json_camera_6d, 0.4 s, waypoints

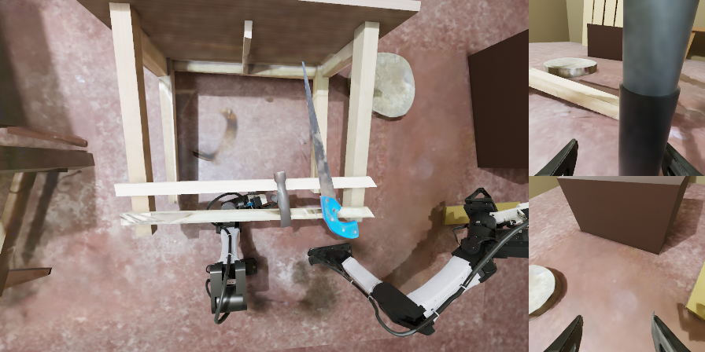R 714 72 710, 58 -64 50, 61 75 25, 60. L 33 63 810, 95 -31 10, 31 95 -1, 70. Camera 944, 12 7 -99
{"right": {"position": [0.714, 0.072, 0.710], "rotation": [0.537, -0.163, -0.828, 0.613, 0.750, 0.249], "gripper": 0.060}, "left": {"position": [0.033, 0.063, 0.810], "rotation": [0.096, -0.040, -0.995, 0.312, 0.950, -0.008], "gripper": 0.070}}

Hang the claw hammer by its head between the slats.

{"right": {"position": [0.714, 0.072, 0.710], "rotation": [0.536, -0.163, -0.828, 0.613, 0.750, 0.249], "gripper": 0.060}, "left": {"position": [0.017, 0.073, 0.806], "rotation": [0.098, -0.031, -0.995, 0.302, 0.953, 0.000], "gripper": 0.070}}
